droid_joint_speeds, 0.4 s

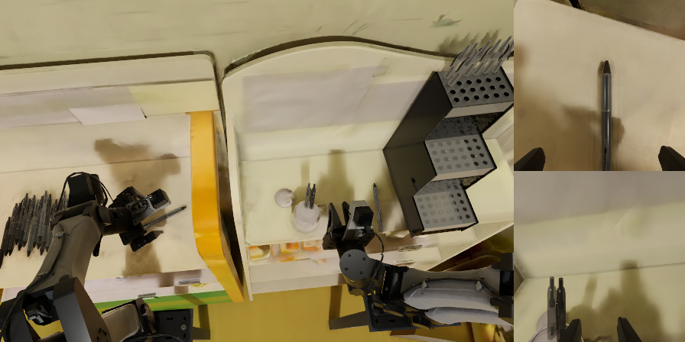R joints 67 70 6 45 62 25, 226 -153 113, 98 5 -17, 3 -99 -13, 30. L joints 16 76 39 -37 30 80, 257 302 53, 34 -41 -85, -89 -42 -16, 92. Camera -37 50 876, 44 -2 -90, -7 -100 -1

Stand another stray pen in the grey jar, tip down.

[-0.70, -0.49, 0.13, -1.12, -0.74, 0.03, 0.68, 0.00, 0.00, 0.00, 0.00, 0.00, 0.00, 0.00]
